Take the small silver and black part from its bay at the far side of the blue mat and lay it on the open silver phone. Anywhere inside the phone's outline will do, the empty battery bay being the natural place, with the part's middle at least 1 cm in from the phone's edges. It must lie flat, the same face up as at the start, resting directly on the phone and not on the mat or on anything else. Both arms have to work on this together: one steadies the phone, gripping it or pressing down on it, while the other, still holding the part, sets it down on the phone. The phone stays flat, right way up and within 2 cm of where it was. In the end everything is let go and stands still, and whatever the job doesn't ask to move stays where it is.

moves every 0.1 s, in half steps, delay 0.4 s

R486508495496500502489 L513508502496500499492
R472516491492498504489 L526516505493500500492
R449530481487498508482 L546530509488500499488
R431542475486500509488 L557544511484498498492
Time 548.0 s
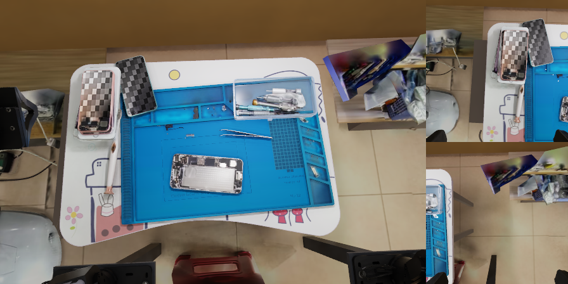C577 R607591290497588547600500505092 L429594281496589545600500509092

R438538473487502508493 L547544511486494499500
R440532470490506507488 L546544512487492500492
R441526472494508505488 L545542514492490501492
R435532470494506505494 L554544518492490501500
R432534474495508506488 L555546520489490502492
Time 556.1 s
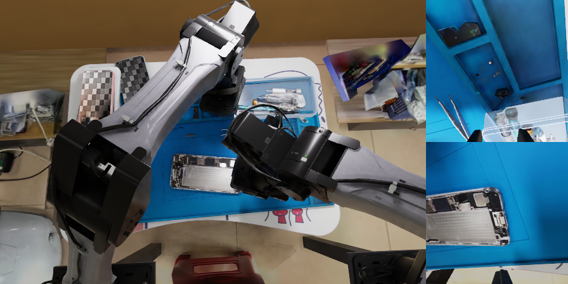C577 R517650264477597495594521474000 L509656306519598497526498597032

R495492519510504497500 L490520500496494502500
R498492519510504497500 L489516502
R500492520510502497500 L490516500
R500494520510502497500 L490516500
R498494519510502497500 L490516500
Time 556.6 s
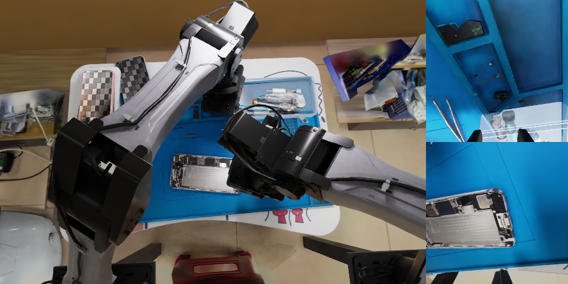C577 R516651264477597495593521471000 L510656307520598497521498598032

R500494520510502497500 L488516499
R501494518508502496500 L488516499
R501494518508502496500 L488516499
R501492518508502496500 L488516499
R498492519510502497500 L488516499
R498492519510502497500 L488516499
R497492520510502497500 L486520502
R498492519510502497500 L482524504
R498492519510502497500 L481528505
R498492519510502497500 L482530507497498500500
R498492519510502497500 L486532505
R500492520510502497500 L490530503
R498494519508502499500 L492530501
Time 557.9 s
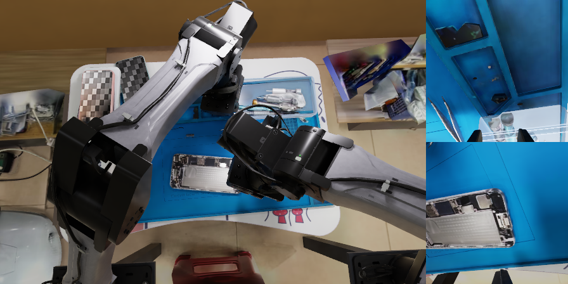C577 R516651264477597495593521470000 L509657308520598498519498598032

R499496512 L493530500
R500498510 L493532500
R501498508 L494532501
R500498507 L494532501
R500498507 L494530501
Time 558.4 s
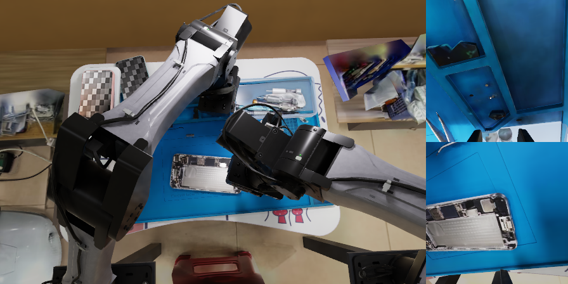C577 R515650266477597498593521470000 L508660308520598498518499598032

R500498507 L493526500
R500498507 L493520500
R500498507 L493518500
R500498507 L493518500
R501498506 L493518500
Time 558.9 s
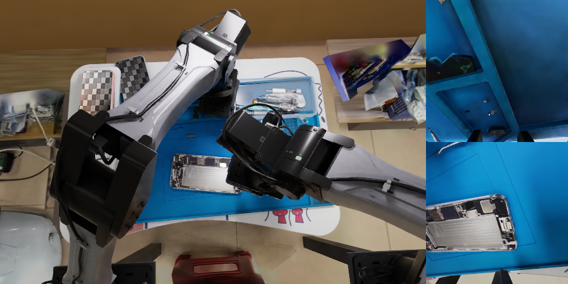C577 R515650266477597498593521470000 L508664308520598498518499598032

R501500506 L493518500
L491518498
L491518498
L492518497
L494518495
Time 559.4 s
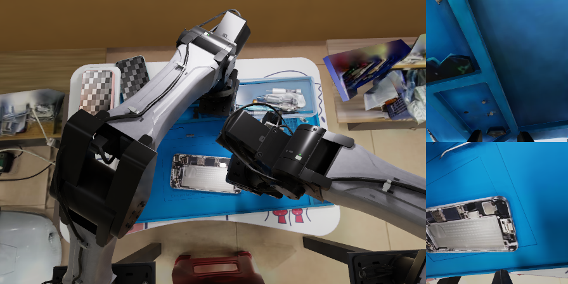C577 R515650266478597499593521470000 L508664309521598498518498598032

L494518495
L494518495
L494518495
R502500501500500500506 L494514495
L494510495
L494510495498502503495
L494510498498502503495
L494510495498502503492
L492510494498502503492
L493510492495502504492
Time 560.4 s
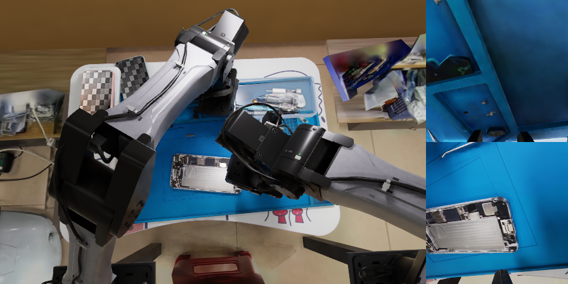C577 R515650266478597500593521470000 L508664309522597497518499598031

L492510491495502504492
L491510488495502504492
L491510488494502505493
L490510487494502505494
L490510487494502505495
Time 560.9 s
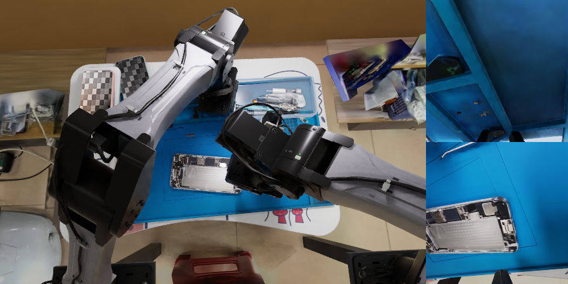C577 R515650266478597500593521470000 L508664310523597499518497598017

L490510487494500505495
R498504499 L490506487494502505506
R497508500 L489502484494502505500
R493516502 L488488483494502505500
R491526506 L486476479494502505500
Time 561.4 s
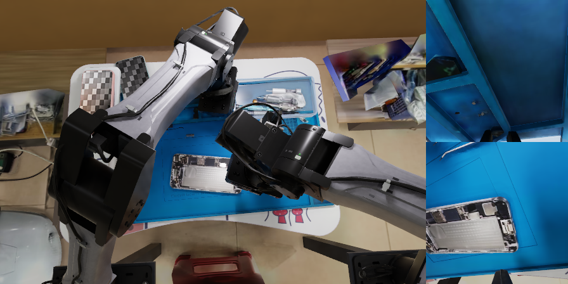C577 R515650266478597500593521470000 L508664310523597499518497598014

R488534506 L482458471494506505500
R487538508 L479438464494512505500
R491538508 L475424451494516505500
R496536505 L476412449498518503500
R502530501 L483412462503514500500
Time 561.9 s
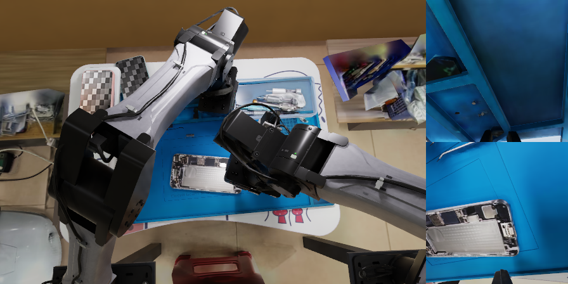C577 R515652267478598499593520470000 L508664310523597499518497598014

R507530498 L483420462503516500500
R508528496 L484438458502518501500
R509526494 L486452459499516502500
R512528494 L488454463499514502500
R515532494 L490452467500514500500
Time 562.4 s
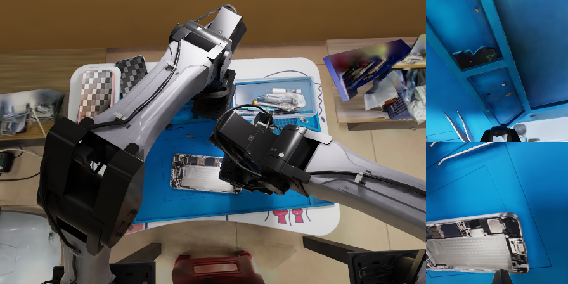C577 R512656268477597500593522470000 L506657305521598495525500597014

R518534493 L492452471503512500500
R516534495 L494454475503510500500
R514526498 L496456479503506500500
R513526500 L495458484
R516528499 L495458484
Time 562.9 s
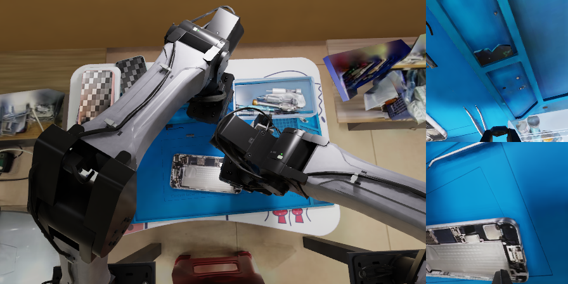C577 R513659268477597500593522470000 L504655302520598492532501595014

R516528499 L495458484
R515524496 L496458482
R511520498 L496458482
R511518498 L496462485
R512518497 L497472488
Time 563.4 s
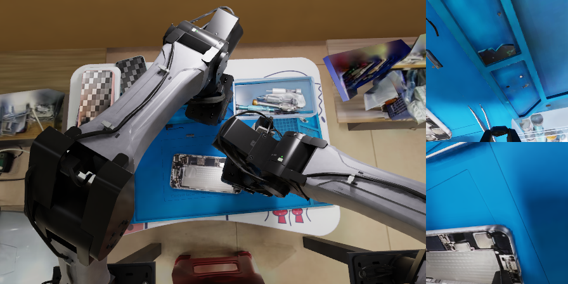C577 R514662268477597500593522470000 L504655301520598492533501594014

R514518495 L497476488
R515518496 L498476489
R515518496 L498476489
R514518495 L498476489
R514518495 L498476489
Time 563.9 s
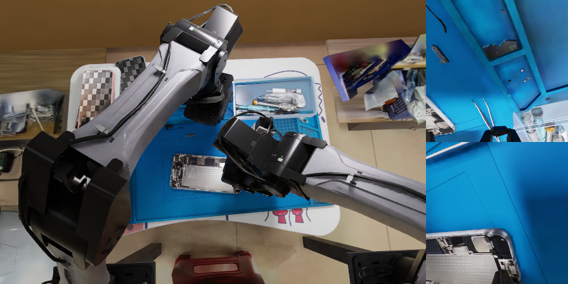C577 R514662268477597500593522470000 L503653300520598493534500594014

R515518496 L498476489
R514518495 L499478492
R514518495 L500484493
R515518496 L501492496
R514518495
R514518495
R514518495
R515518496
